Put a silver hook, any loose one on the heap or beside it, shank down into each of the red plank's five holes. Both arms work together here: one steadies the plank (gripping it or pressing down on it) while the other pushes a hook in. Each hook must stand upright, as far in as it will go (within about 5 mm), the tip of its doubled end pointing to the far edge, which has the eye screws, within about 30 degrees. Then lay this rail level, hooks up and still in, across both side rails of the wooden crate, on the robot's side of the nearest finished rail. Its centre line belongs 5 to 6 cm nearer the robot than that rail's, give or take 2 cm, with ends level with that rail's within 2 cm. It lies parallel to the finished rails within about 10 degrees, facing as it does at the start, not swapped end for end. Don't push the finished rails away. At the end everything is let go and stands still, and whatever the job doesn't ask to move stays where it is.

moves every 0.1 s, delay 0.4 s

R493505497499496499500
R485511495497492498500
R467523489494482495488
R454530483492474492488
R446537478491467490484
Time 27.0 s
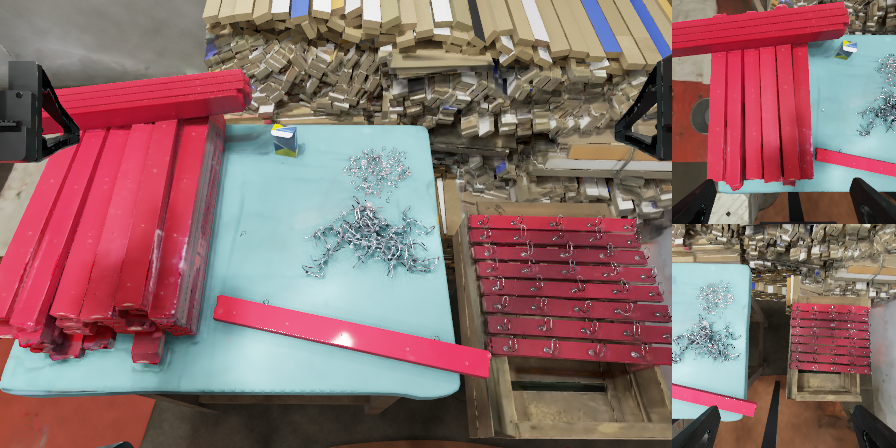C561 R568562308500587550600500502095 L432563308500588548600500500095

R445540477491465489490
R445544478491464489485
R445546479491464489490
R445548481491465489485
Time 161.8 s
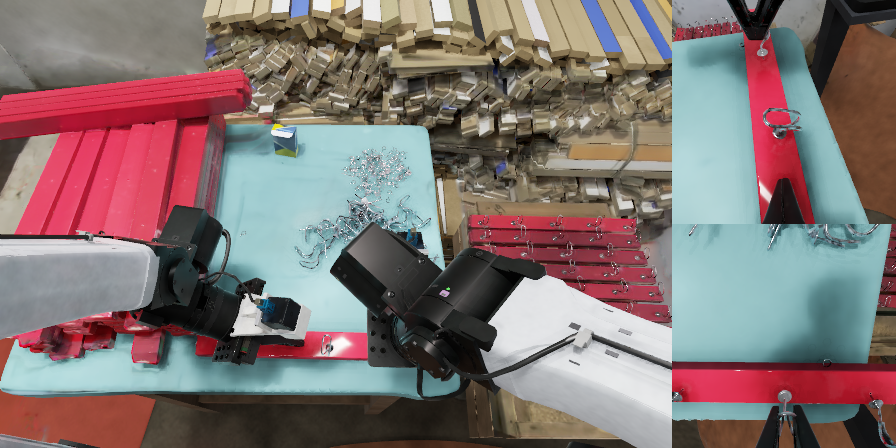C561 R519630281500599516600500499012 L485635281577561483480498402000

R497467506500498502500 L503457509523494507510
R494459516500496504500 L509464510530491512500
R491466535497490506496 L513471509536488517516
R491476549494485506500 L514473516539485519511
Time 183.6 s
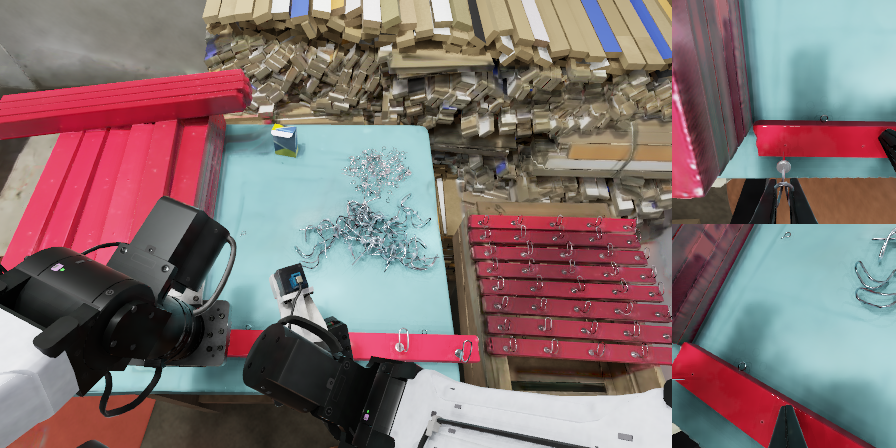C561 R480636285456574551588524541000 L458626281499599515600501499011

R502503498 L500502501
R502503498 L500502500
R502503498 L500502500
R502503498 L500502500
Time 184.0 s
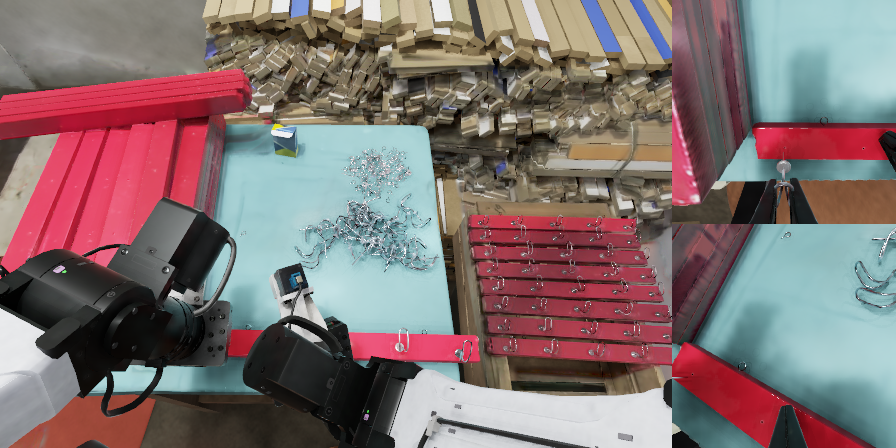C561 R480636285456574551588524541000 L458626281499599515600501499011

R502503498 L500502500
R503503498 L500503500
R502503498 L500504501
R502503498 L500505500
R502503498 L500506500
R502503498 L500507500
R503503498 L500507500
R502503498 L500507500
R502503498 L500507500
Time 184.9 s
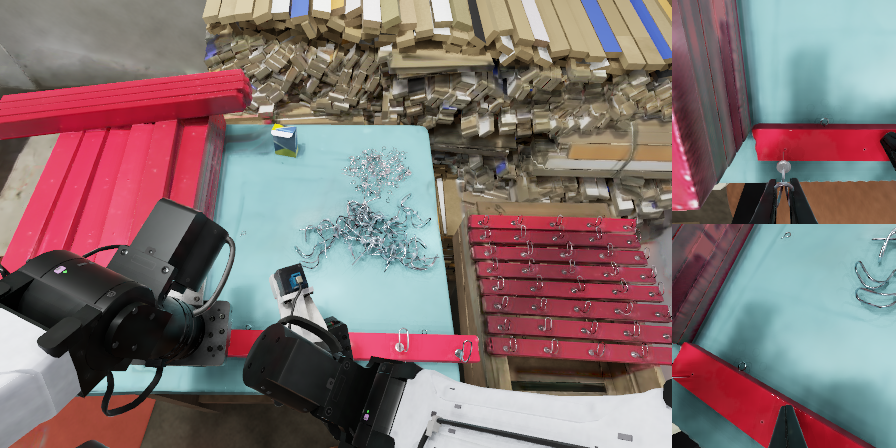C561 R480636285456574552588524541000 L457626281500599516600500499011

R502503498 L500507500
R502503498 L500507500
R502503498 L500507500
R502503498 L500507500
R502503498 L500507500
R502503498 L500507500
R502503498 L500507500
R502503498 L500507500
R502503498 L500507500
R502503498 L500507500
R502503498 L500507500
R502503498 L500507500
R502503498 L500505500
R502503498 L500503500
R503503498 L500499500
R502503498 L501494500
R502503498 L503489499
R502503498 L505483499
R502503498 L508479499
R502503498 L509478498
R502503498 L505487498
R502503498 L499494498
R503503498 L496500500
R502503498 L495503501
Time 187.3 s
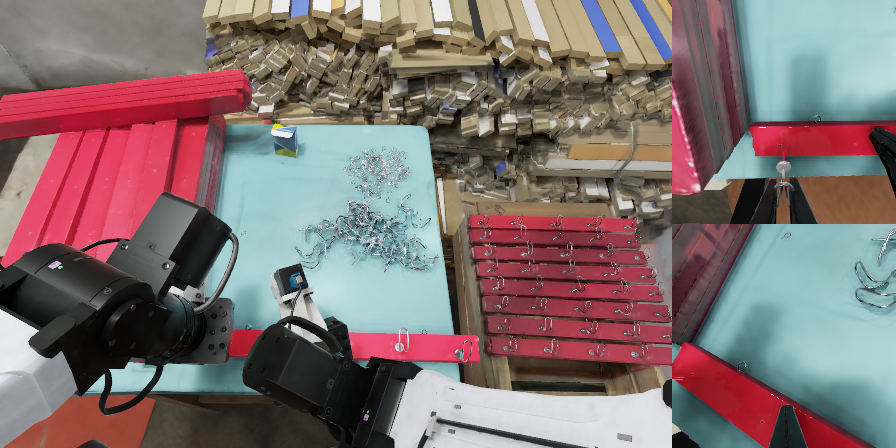C561 R480636285456574552588524541000 L460623281501599516600500497011

R502503498 L496503501
R502503498 L497502501
R502503498 L499499503
R502503498 L499499502
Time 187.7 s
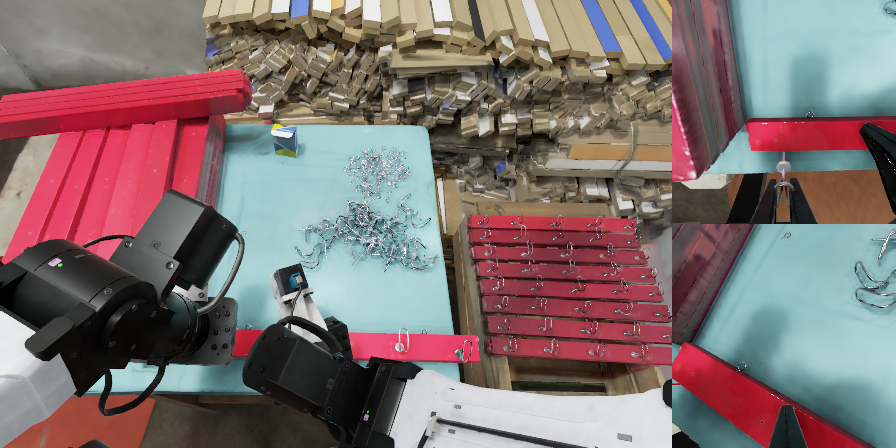C561 R480636285456574552588524541000 L459623280500599515600500498011

R502503498
R502503498
R502503498
R502503498
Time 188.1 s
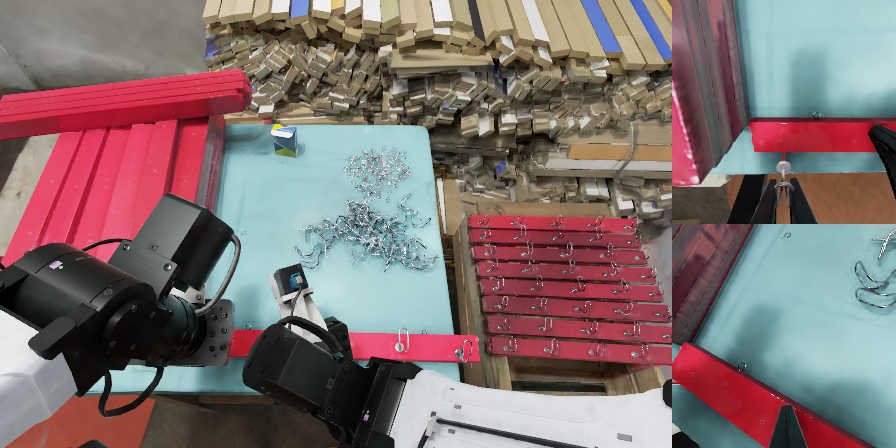C561 R480636285456574552588524541000 L459624280500599515600500499011

R502503498
R502503498
R502503498
R502503498
R502503498
R502503498
R502503498
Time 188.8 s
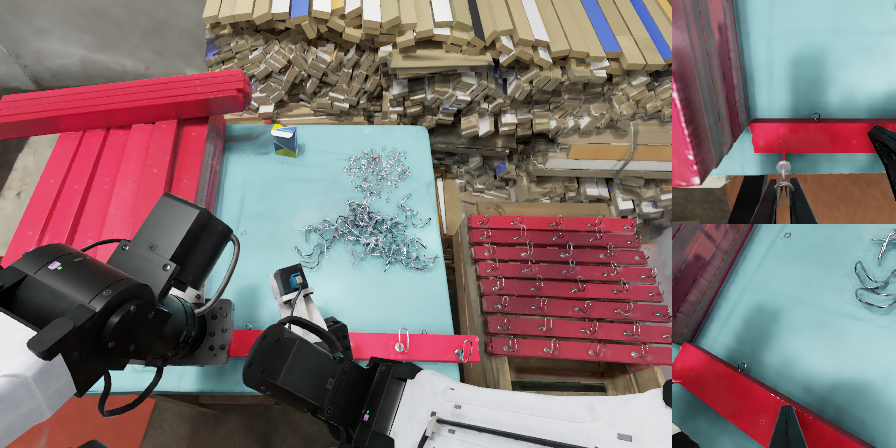C561 R480636285456574552588524541000 L459624281500599515600500498011

R502503498
R502503498 L500500501
R502503498 L499502502
R502503498 L498503503
R502503498 L498504503
R502503498 L498506502
R502503498 L499506501
R502503498 L499506500
R503503498 L499505500
R502503498 L499505500
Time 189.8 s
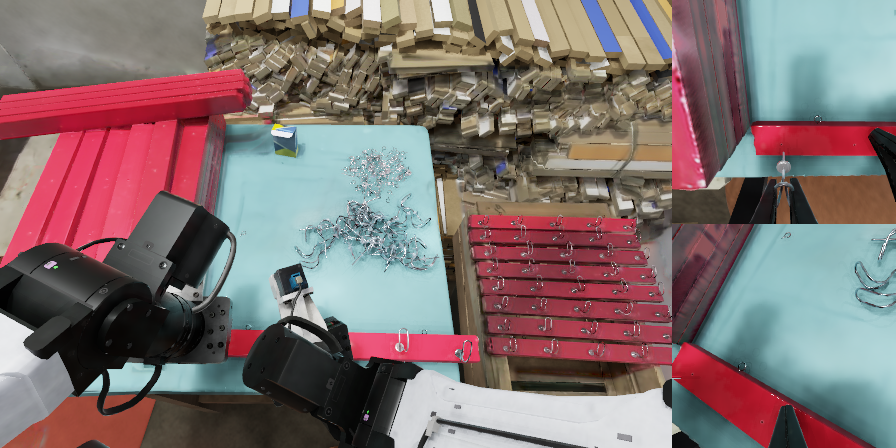C561 R480636285456574552588524541000 L458624281500599516600500499011

R502503498 L499505499
R502503498 L499505499
R502503498 L500505499
R502503498 L500503500
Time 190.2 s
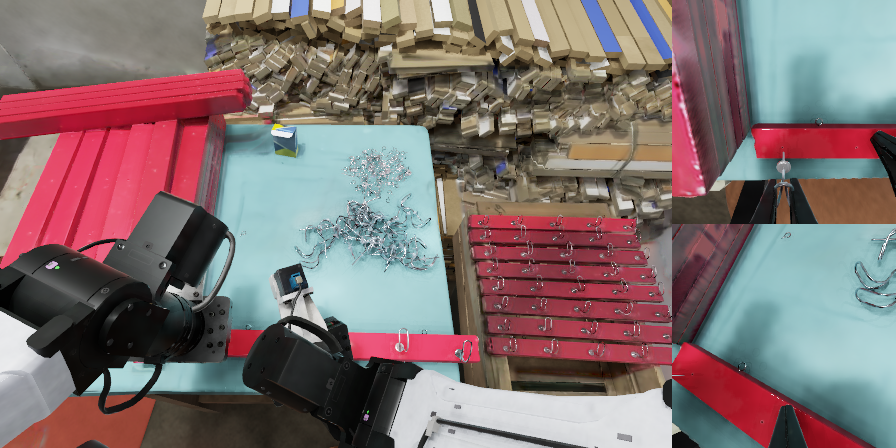C561 R480636285456574552588524541000 L458624282500599516600500499011

R503503498 L500502500
R502503498 L500502500
R502503498 L500502500
R502503498 L499502500
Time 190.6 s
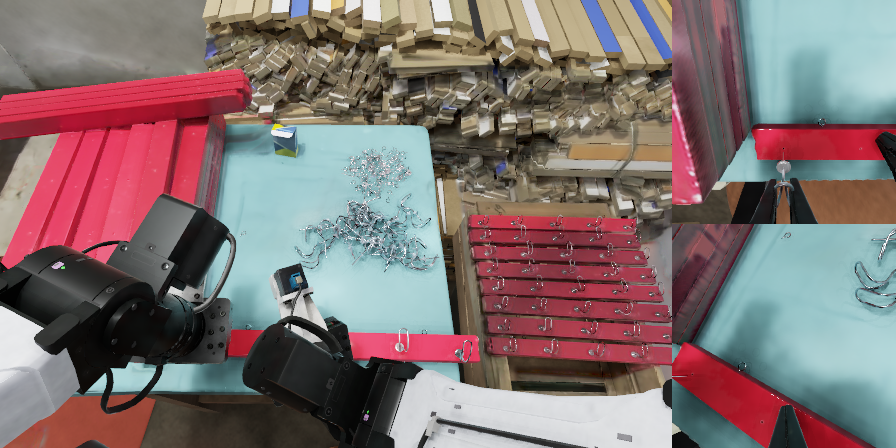C561 R480636285456574552588524541000 L458626281500599515600500499011

R502503498
R502503498 L499502500
R502503498 L500502500
R502503498 L500502500
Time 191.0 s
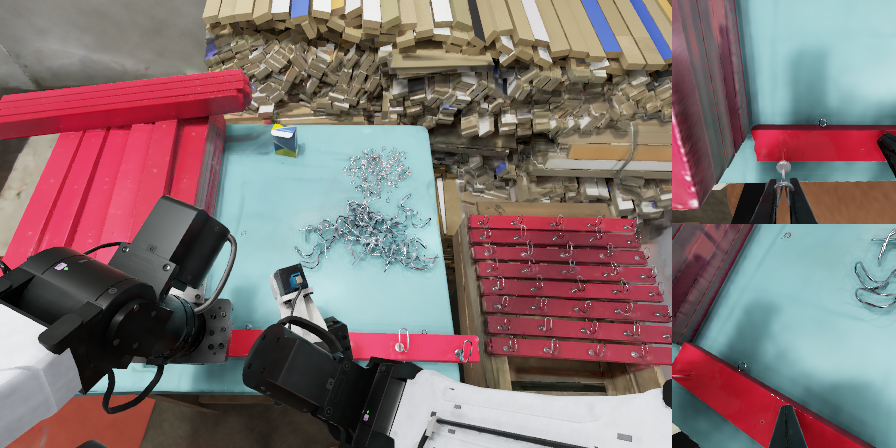C561 R480636285456574552588524541000 L458626281500599515600500499011

R502503498 L500502500
R502503498 L500503500
R502503498 L500504500
R502503498 L500506500
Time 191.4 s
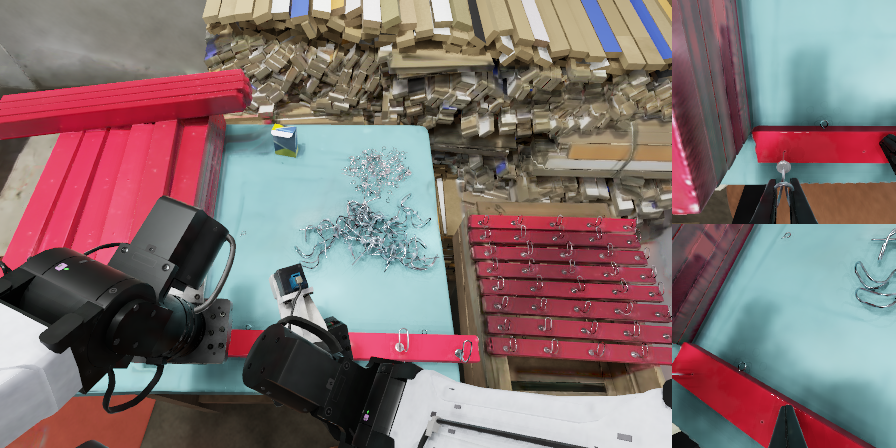C561 R480636285456574552588524541000 L458626282500599516600500498011

R502503498 L500505500
R502503498 L500506500
R502503498 L500506500
R502503498 L500505500
R502503498 L500505500
R503503498 L500505500
R502503498 L500505500
R502503498 L500505500
R502503498 L500505500
R502503498 L500505500
R502503498 L500505500
R502503498 L500505500
R502503498 L500505500
R502503498 L500505500
R502503498 L500505500
R502503498 L500503500
R502503498 L500502500
R502503498 L500497500
R502503498 L501493500
R502503498 L503487499
R502503498 L505481498
R502503498 L508478498
R502503498 L509478497
R502503498 L505486497
R502503498 L500492498
R502503498 L497498500
R502503498 L496501501
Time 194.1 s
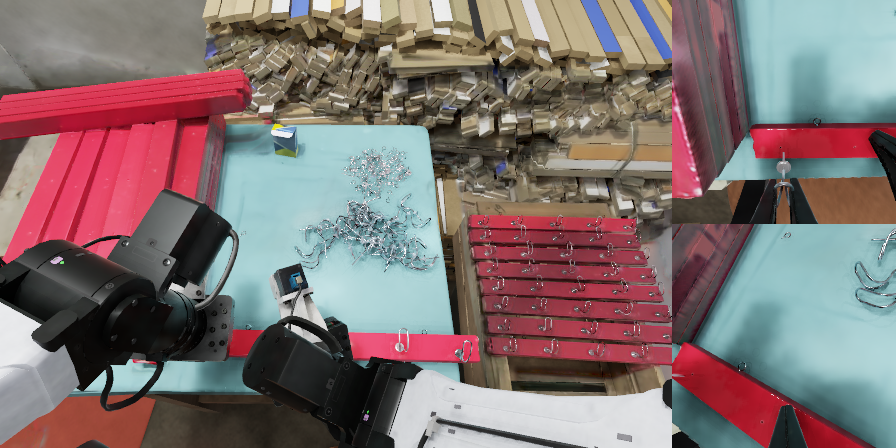C561 R480636285456574552588524541000 L459623282500599516600500497011

R502503498 L497502501
R502503498 L498501500
R502503498 L500498501
R502503498 L500497501
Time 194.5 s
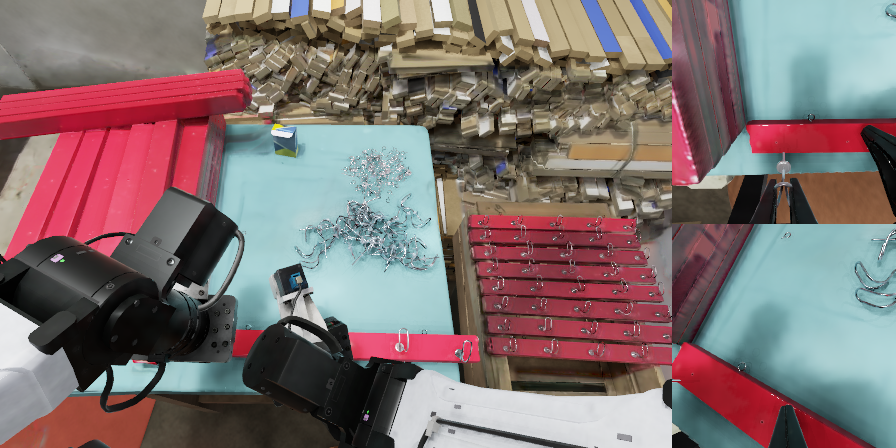C561 R480636285456574552588524541000 L459623281500599515600500498011

R502503498 L500497501
R502503498 L499497500
R502503498 L500497500
R503503498 L500497500
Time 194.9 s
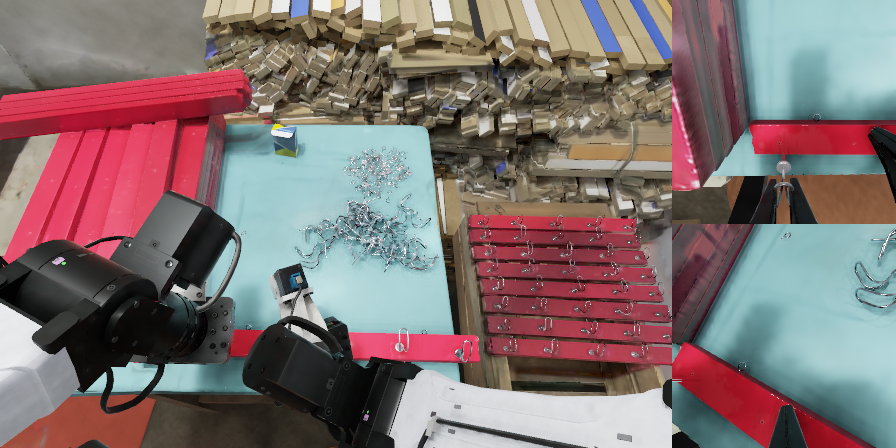C561 R480636285456574552588524541000 L459624281500599515600501498011

R502503498 L500498500
R502503498 L500498501
R502503498 L500498501
R502503498 L500498501
R502503498 L500498501
R502503498
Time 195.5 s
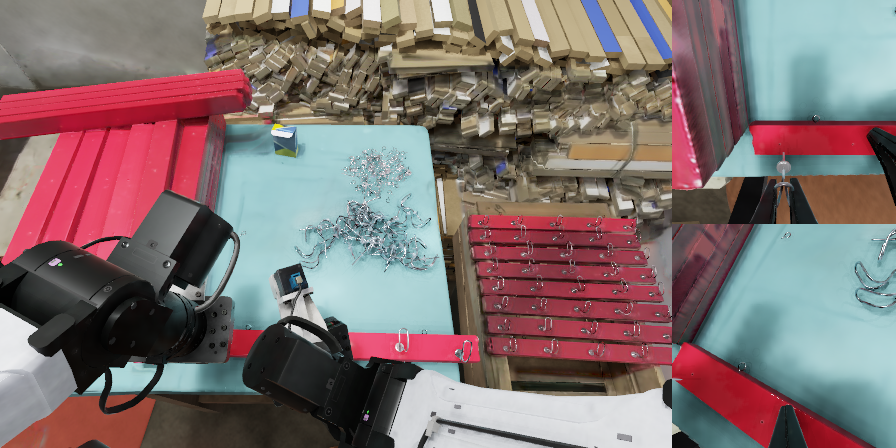C561 R480636285456574552588524541000 L459623281500599516600500498011

R502503498
R502503498
R502503498
R502503498
R502503498
R502503498
R502503498
R502503498 L500501500
R502503498 L500502500
R502503498 L499503501
R502503498 L499505501
R502503498 L499506501
R502503498 L499508499
R502503498 L498508499
R502503498 L498509498
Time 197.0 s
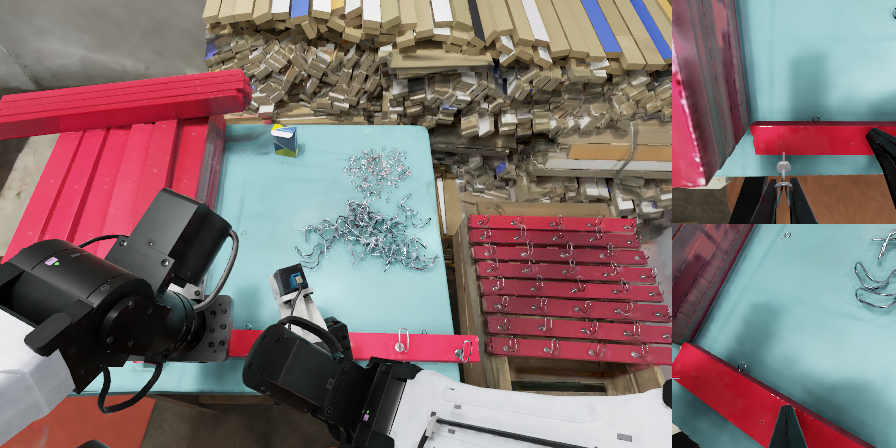C561 R480636285456574552588524541000 L458623282500599516600500499011

R502503498 L499508497
R502503498 L499508497
R502503498 L499508497
R503503498 L499509497
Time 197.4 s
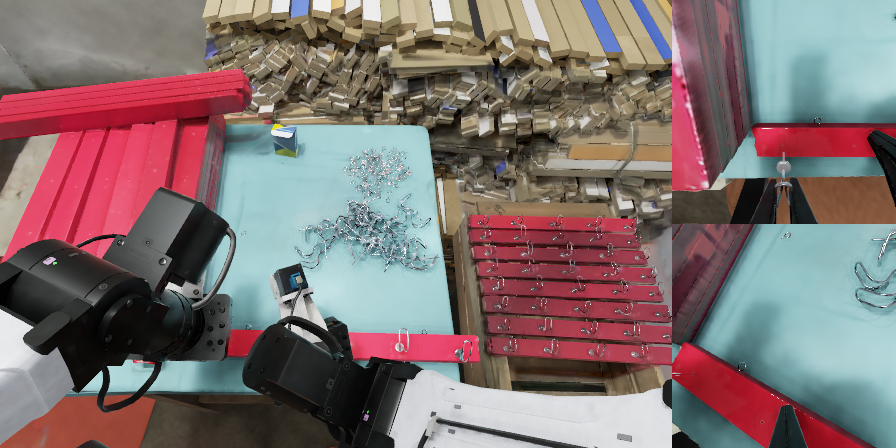C561 R480636285456574552588524541000 L458623282500599516600500499011

R502503498 L500508498
R502503498 L500505499
R502503498 L500504500
R502503498 L500504499
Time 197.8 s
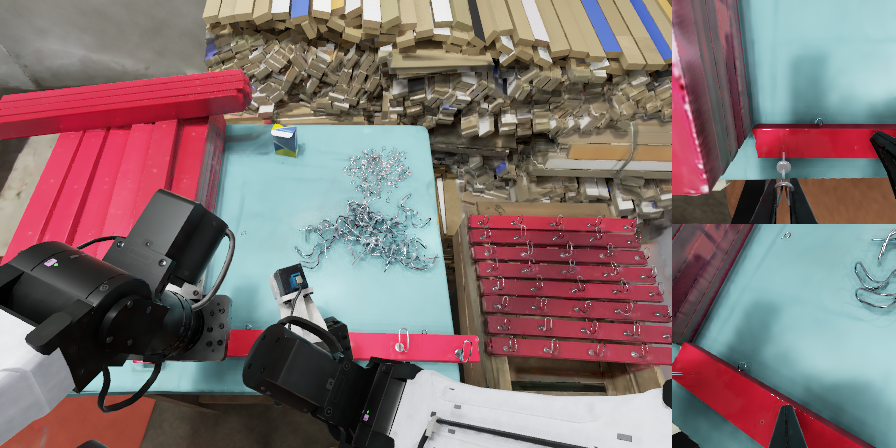C561 R480636285456574552588524541000 L458624281500599516600501499011

R502503498 L500504499
R502503498 L500504499
R502503498 L500505499
R502503498 L499504499
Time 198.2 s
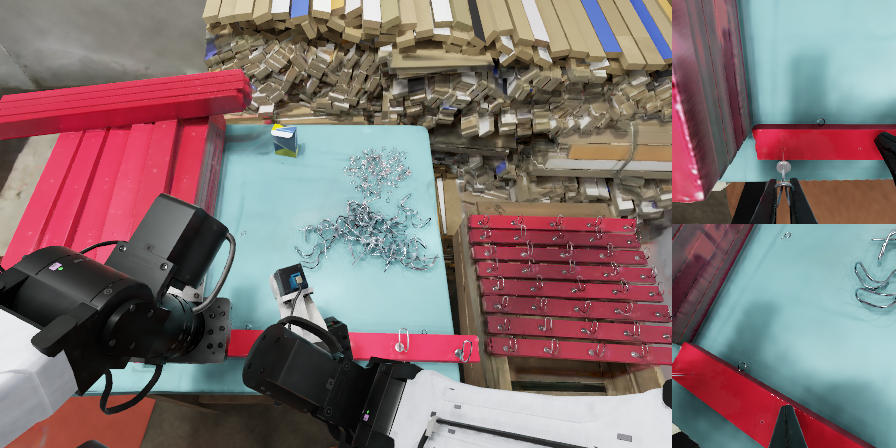C561 R480636285456574552588524541000 L458625282500599516600500499011

R502503498 L499503500
R502503498 L500502500
R502503498 L501503500
R502503498 L501504499
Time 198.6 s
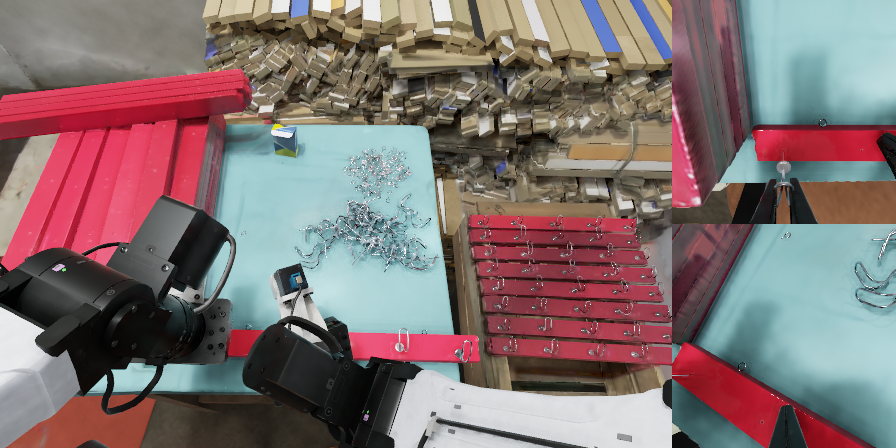C561 R480636285456574552588524541000 L458626281500599515600501499011

R502503498 L501505499
R502503498 L501505499
R502503498 L501505499
R503503498 L501505499
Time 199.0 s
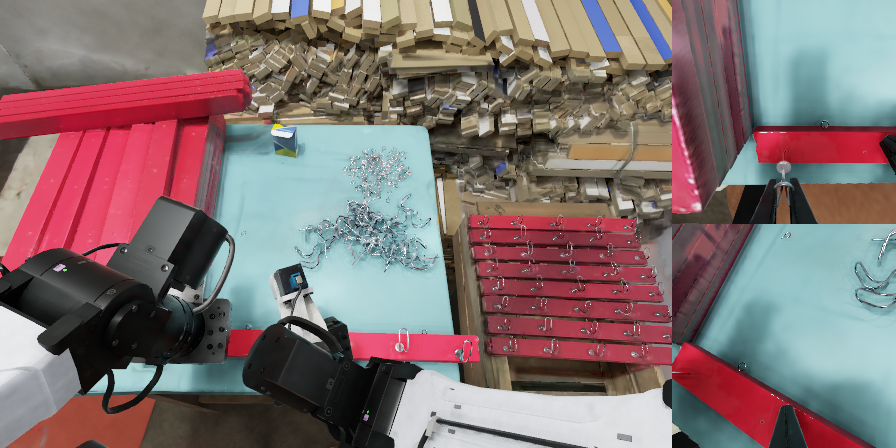C561 R480636285456574552588524541000 L457626282500599516600501499011

R502503498 L501505499
R502503498 L501505499
R503503498 L501505499
R502503498 L501505499
R502503498 L501505499
R502503498 L501505499
R502503498 L501505499
R502503498 L501505499
R502503498 L501505499
R502503498 L501505499
R502503498 L501505499
R502503498 L501505499
R502503498 L501505499
R502503498 L501503499
R502503498 L501501499
R502503498 L501497499
R502503498 L501492499
R502503498 L503487498
R502503498 L506481498
R502503498 L508478498
R502503498 L510478497
R502503498 L505486497
R502503498 L501494498
R502503498 L497499500
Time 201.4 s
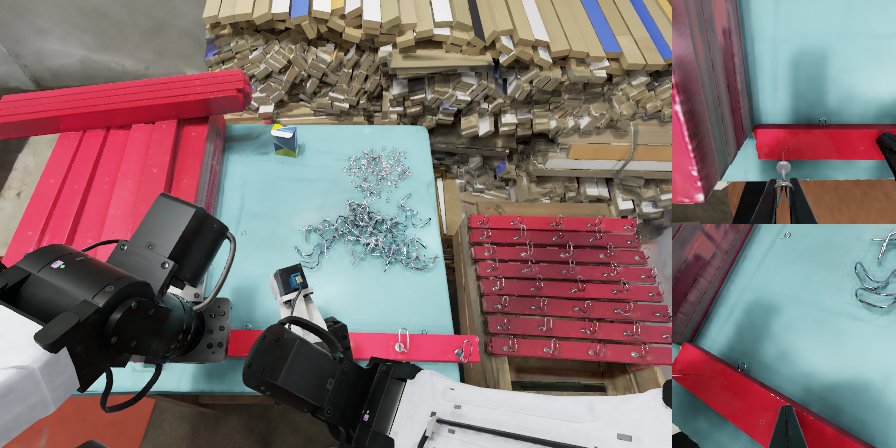C561 R480636285456574552588524541000 L459624282500599516600501497011

R502503498 L496503501
R502503498 L496503501
R502503498 L497502500
R502503498
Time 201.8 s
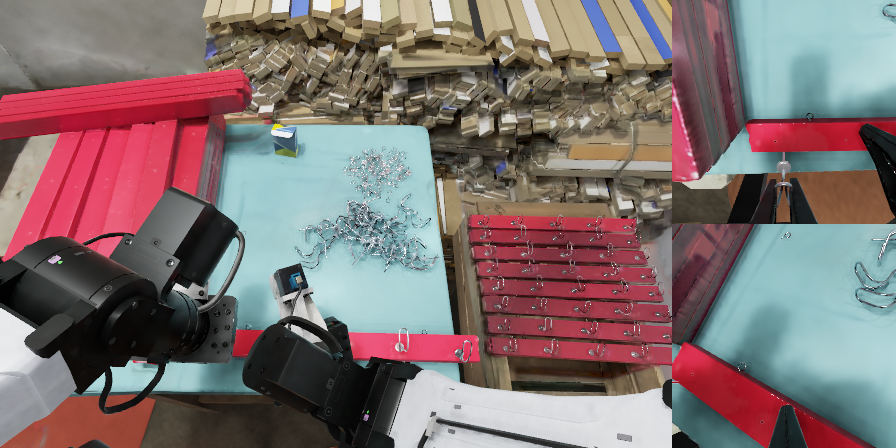C561 R480636285456574552588524541000 L460622281500599515600500497011

R503503498
R502503498
R502503498
R502503498
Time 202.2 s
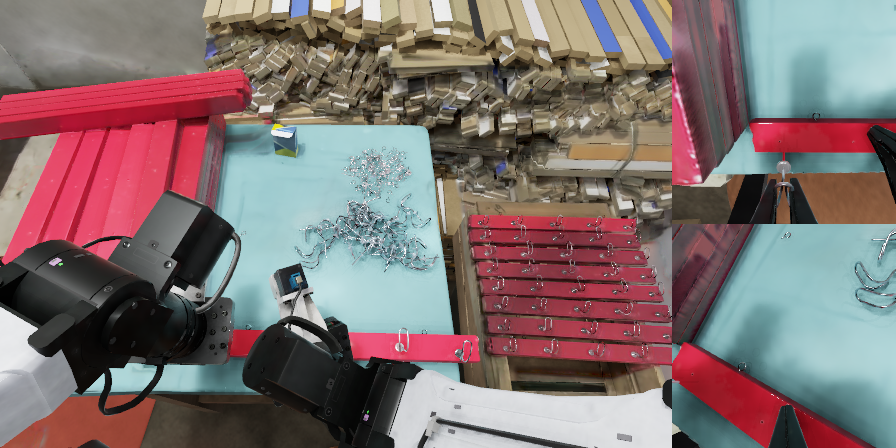C561 R480636285456574552588524541000 L459623281500599515600501498011

R502503498
R502503498
R502503498
R502503498
R502503498
R502503498
R502503498
R502503498
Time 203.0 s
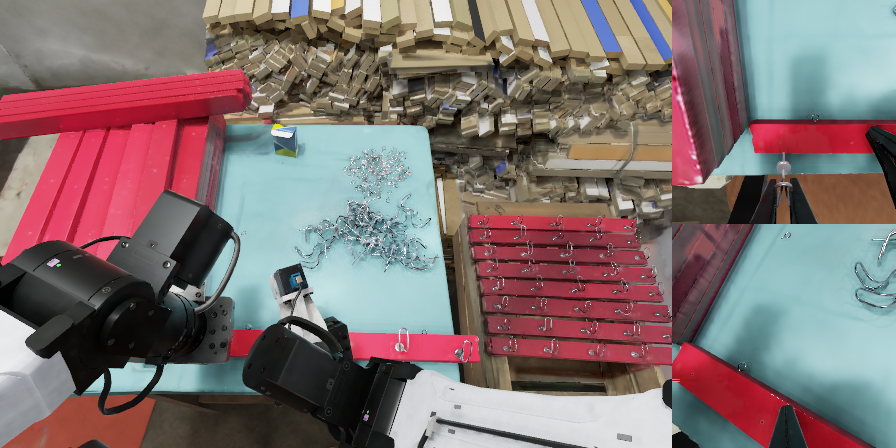C561 R480636285456574552588524541000 L459623281500599515600500499011

R502503498 L500500501
R502503498 L499501501
R502503498 L499503502
R502503498 L498504501
R502503498 L498506500
R502503498 L498508500
R502503498 L499507499
R502503498 L499506500
R502503498 L500505499
R502503498 L500505499
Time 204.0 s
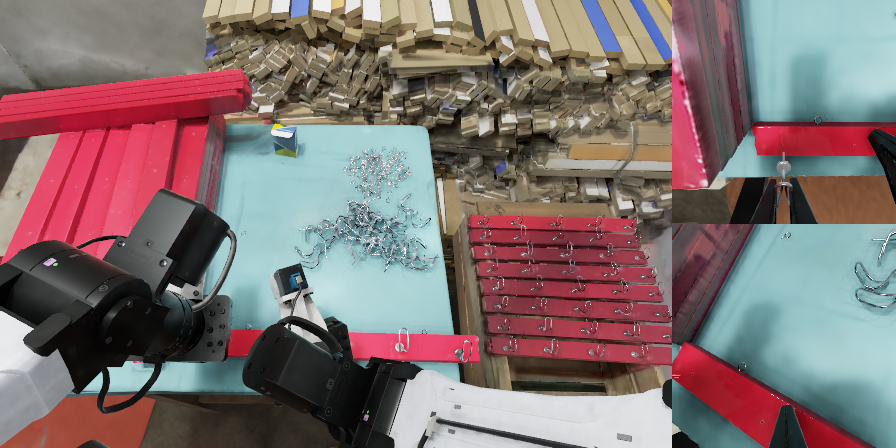C561 R480636285456574552588524541000 L458624281500599516600500499011

R502503498 L500506498
R502503498 L500506498
R502503498 L500505498
R502503498 L500504499
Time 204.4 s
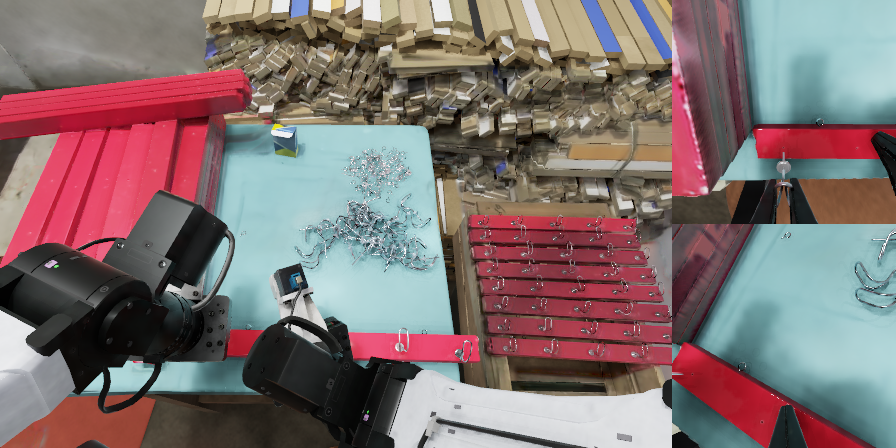C561 R480636285456574552588524541000 L458624282500599516600500499011

R502503498 L500503500
R502503498 L500503500
R502503498 L500503500
R502503498 L500502500
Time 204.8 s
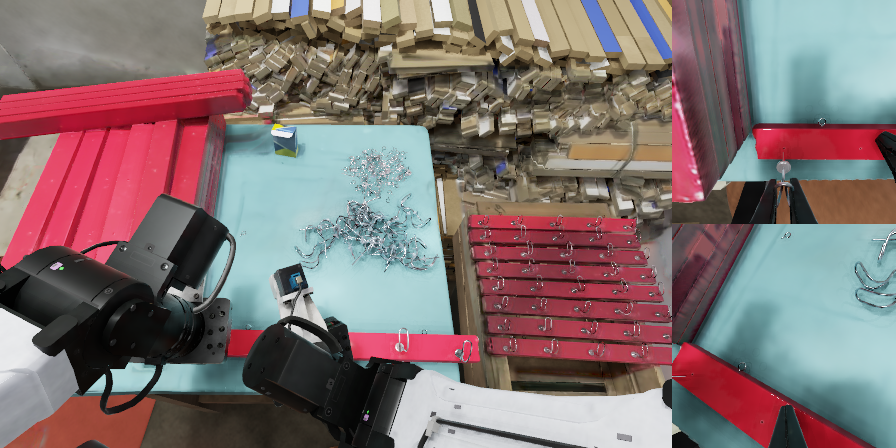C561 R480636285456574552588524541000 L458625281500599516600500499011

R502503498 L500503500
R502503498 L500503499
R502503498 L500503499
R502503498 L500502500
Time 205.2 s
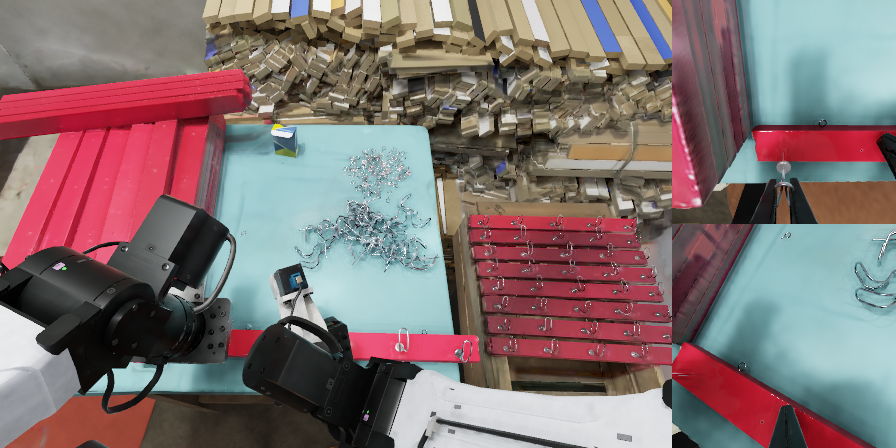C561 R480636285456574552588524541000 L458626282500599516600501498011

R502503498 L500502500
R502503498 L500503500
R502503498 L500504499
R502503498 L500505499
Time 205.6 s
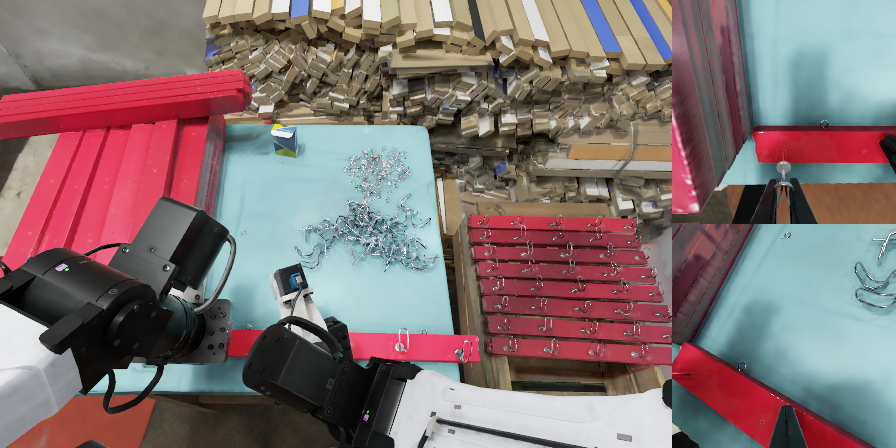C561 R480636285456574552588524541000 L457626282500599516600501498011

R502503498 L500505499
R502503498 L500505499
R503503498 L500505499
R502503498 L500505499
R502503498 L500505499
R502503498 L500505499
R502503498 L500505499
R502503498 L500505499
R502503498 L500505499
R502503498 L500505499
R502503498 L500505499
R502503498 L500505499
R502503498 L500505499
R502503498 L500505499
R502503498 L500505499
R502503498 L500503499
R502503498 L500502499
R502503498 L500497499
R502503498 L501493499
R502503498 L503487498
R503503498 L505481499
R502503498 L508478499
R502503498 L509479497
R502503498 L506488496
R502503498 L501495498
R502503498 L497500500
R502503498 L496504501
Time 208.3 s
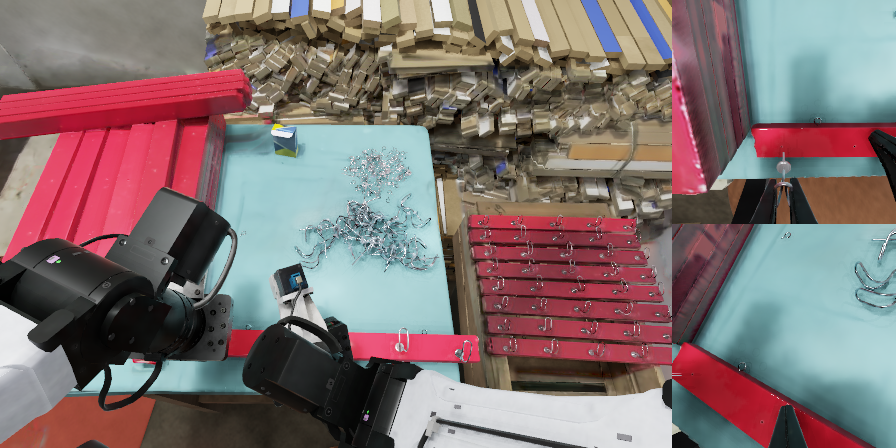C561 R480636285456574552588524541000 L459622282500599516600500497011

R502503498 L497504501
R502503498 L497503500
R502503498
R502503498
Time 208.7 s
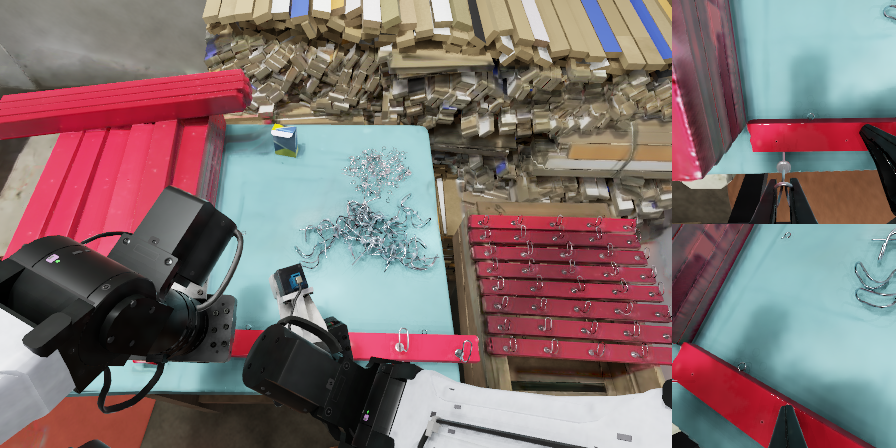C561 R480636285456574552588524541000 L459622281500599515600500498011

R502503498
R502503498
R502503498
R502503498
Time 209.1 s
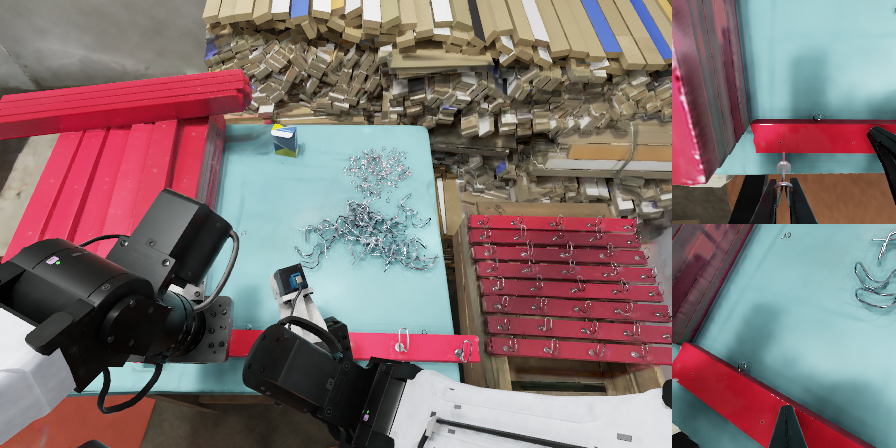C561 R480636285456574552588524541000 L459623281500599515600501499011

R502503498
R502503498
R502503498
R502503498
R502503498
R502503498
R502503498
R502503498 L500501500
R502503498 L500502500
R502503498 L500504501
R502503498 L499505502
R502503498 L499505503
R502503498 L500505503
R502503498 L501504503
R502503498 L501504502
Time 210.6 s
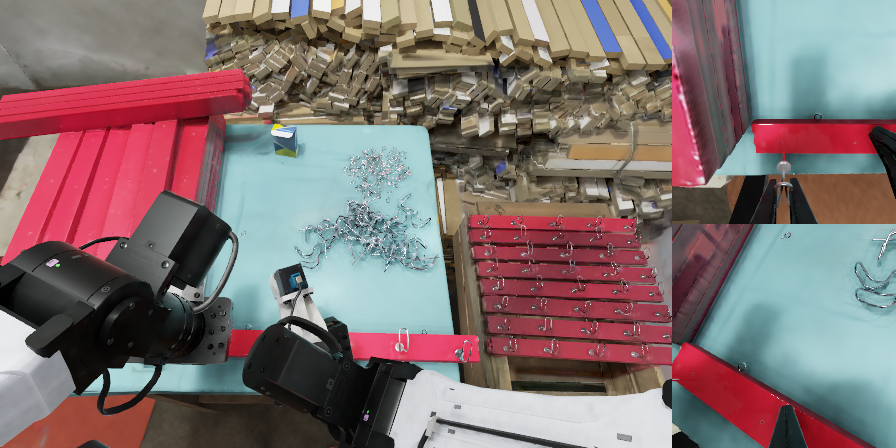C561 R480636285456574552588524541000 L458624281500599515600501499011

R502503498 L501503501
R502503498 L501503501
R502503498 L501502501
R502503498 L501503501
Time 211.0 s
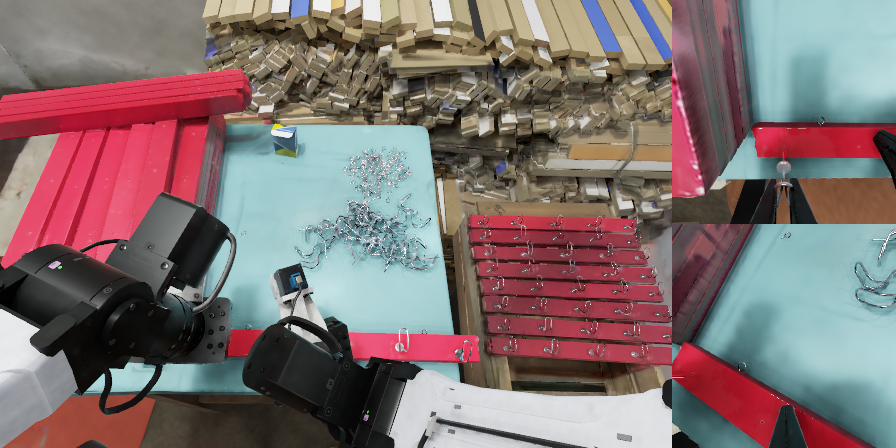C561 R480636285456574552588524541000 L458625281500599516600500499011

R502503498 L500503501
R502503498 L500503500
R502503498
R502503498
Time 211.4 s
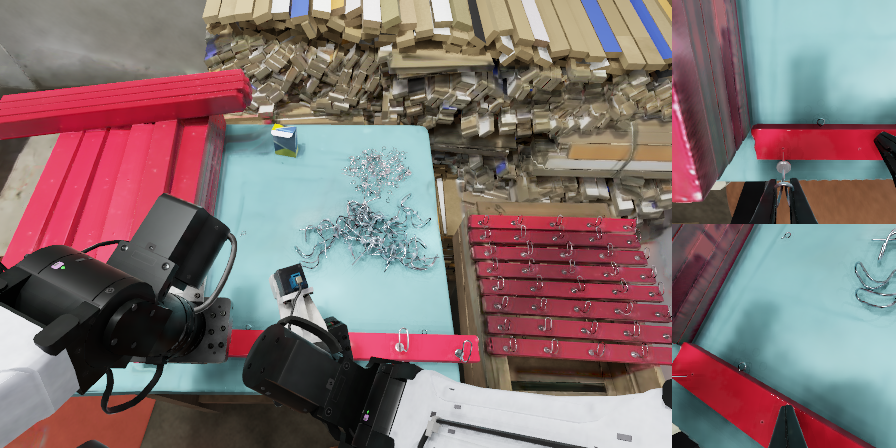C561 R480636285456574552588524541000 L458625282500599516600501499011

R502503498 L500502500
R502503498 L500502500
R502503498 L500502500
R502503498
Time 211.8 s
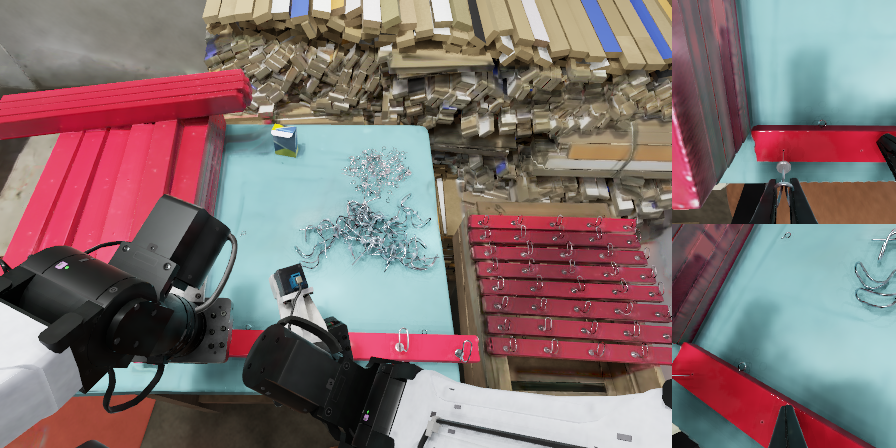C561 R480636285456574552588524541000 L458626282500599515600501499011

R502503498 L500502501
R502503498
R502503498 L500503500
R502503498 L500503500
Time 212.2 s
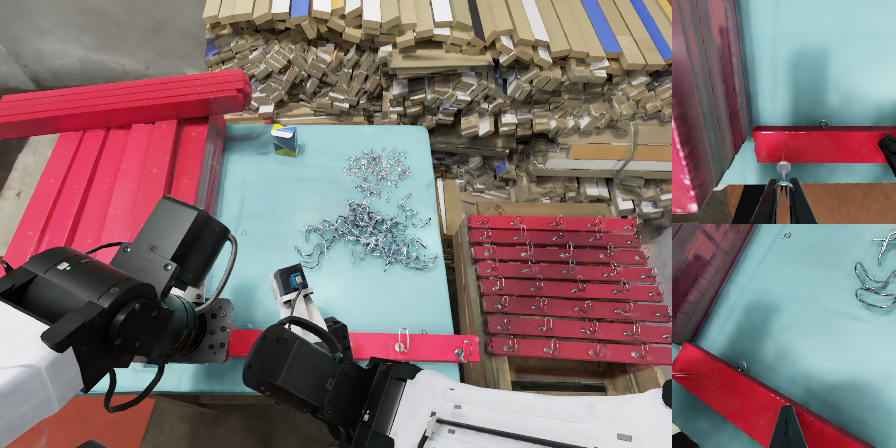C561 R480636285456574552588524541000 L458626282500599515600501499011

R502503498 L500503499
R502503498 L501503500
R502503498 L501503499
R502503498 L501502500
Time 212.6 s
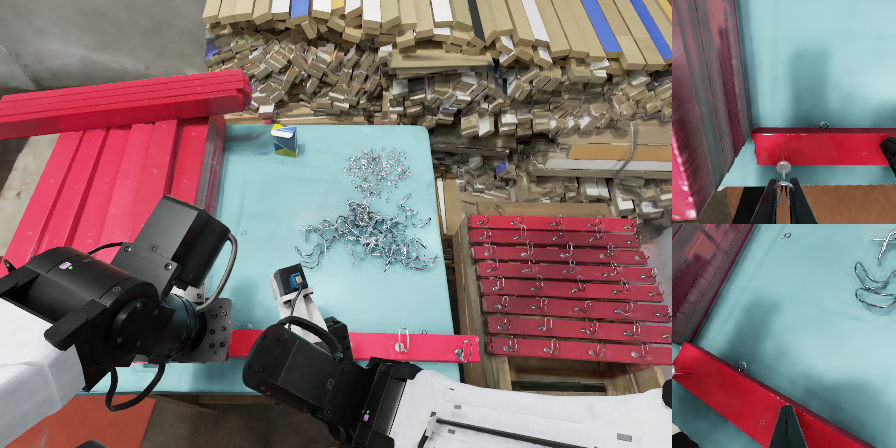C561 R480636285456574552588524541000 L458627282500599515600501499011

R502503498
R502503498
R502503498
R502503498
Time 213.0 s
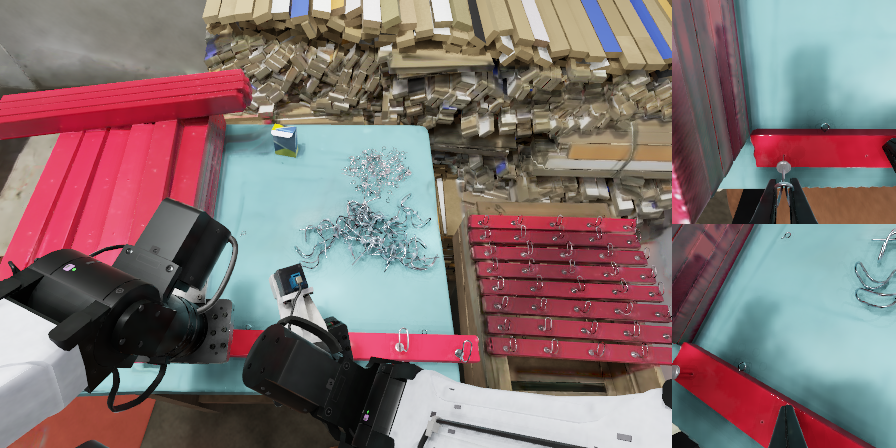C561 R480636285456574552588524541000 L458628282500599515600501498011

R502503498
R502503498
R502503498
R502503498
R502503498
R502503498
R502503498
R502503498
R502503498
R502503498 L500501500
R502503498 L500502500
R502503498 L500505499
R502503498 L500507500
R502503498 L500507500
R502503498 L500506501
R503501497 L500503501
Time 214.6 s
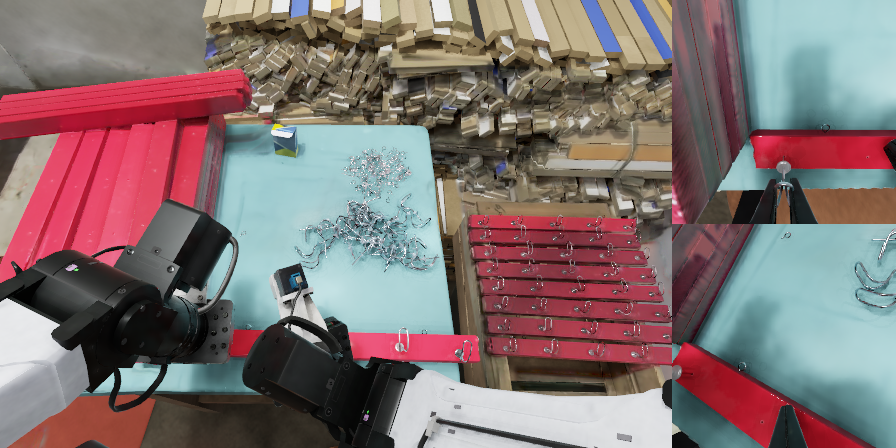C561 R480636285456573552588524541000 L458629282500599515600501498011

R504499496 L500501500
R508491492 L500500500
R511483487 L500499500
R514471484 L500498500500500500519
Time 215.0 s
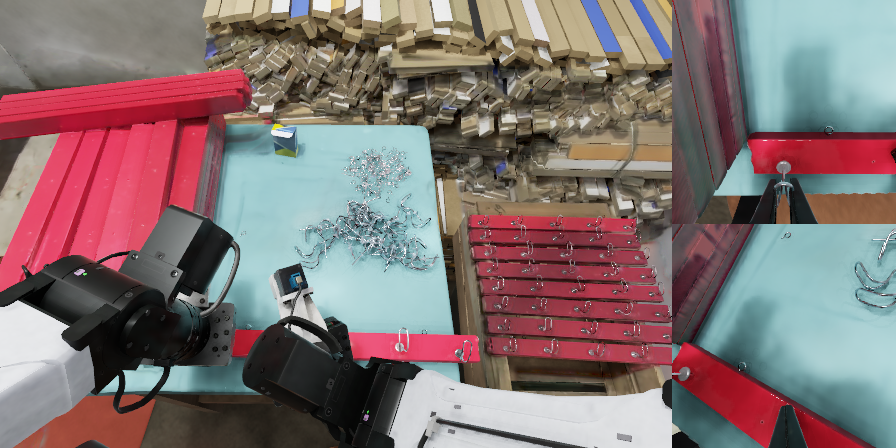C561 R480636285456573552588524541000 L458630282500599515600501498011

R510458486 L500496500501500500519
R505452501501496503514 L500486498501501500515
R499448516502492503506 L500477497
R499453539501479497505 L498458501499493497500
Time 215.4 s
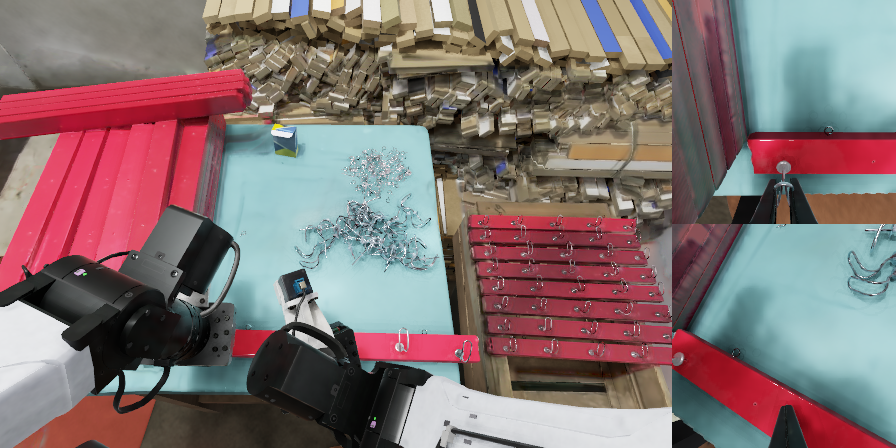C561 R486636281461578549589518542000 L458630282500599515600501498013

R501457557499468492500 L497444504497487495500
R505463568498456487508 L492436510491472489509
R507471569497446482507 L487437511485460485509
R508476567497440480510 L484452512478450481510
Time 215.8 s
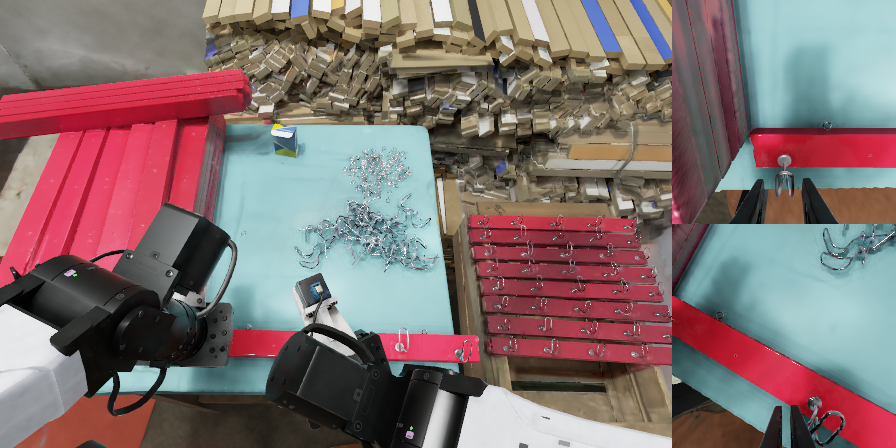C561 R494630281467585542588511546004 L458625282500599516600500499028

R511477567497438480506 L487465511476446477506
R516480567497437480505 L492481507478449477500
R521483568497439478500 L496490506481454479500
R524489564497443479500 L502493502486468485500
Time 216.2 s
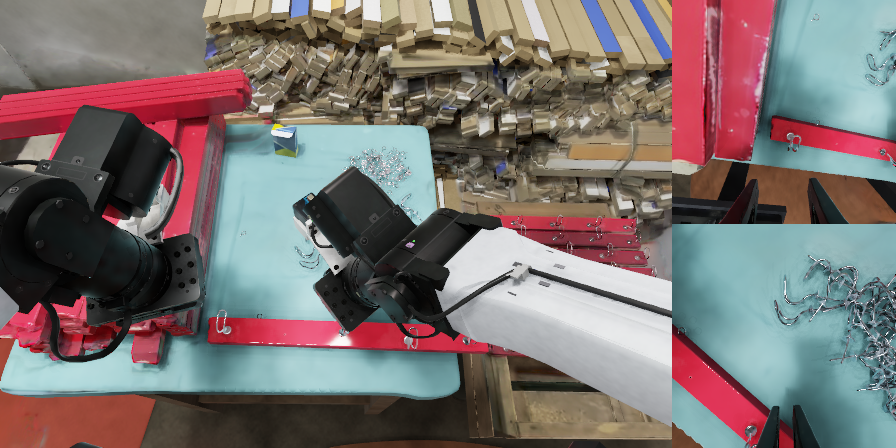C561 R501627304477595520567500574014 L453605292508599513593488535039

R527492560498448478500 L504494501491479489500
R523496544499460484500 L505493499495489493500
R518497533501471489500 L504493497497494496500
R511494520503482495500 L503494497498497497500
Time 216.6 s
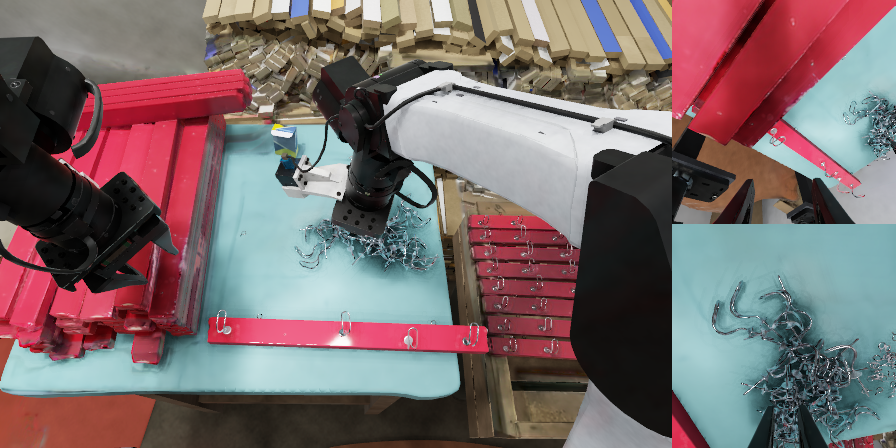C561 R507627326495600502517499599019 L449602296524597502562483577042

R504490519506490499500 L502494498498498498500
R499486520509495502500 L502494498
R497485521510498503500 L501495498
R496485520509499504500 L501498498
